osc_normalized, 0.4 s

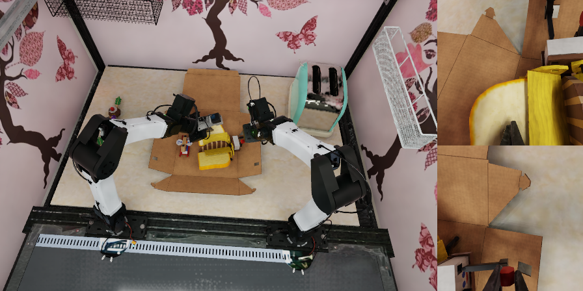R 353 -149 94, 50 12 -86, 24 -97 0, 14. L 364 14 80, 34 -65 -68, -94 -23 -25, 0. Camera -184 -35 915, 50 1 -87, 6 -100 2

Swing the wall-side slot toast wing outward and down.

[-0.011, 0.036, 0.003, 0.000, 0.000, 0.000, 0.77, 0.000, 0.000, 0.000, 0.003, 0.002, 0.001, 1.00]
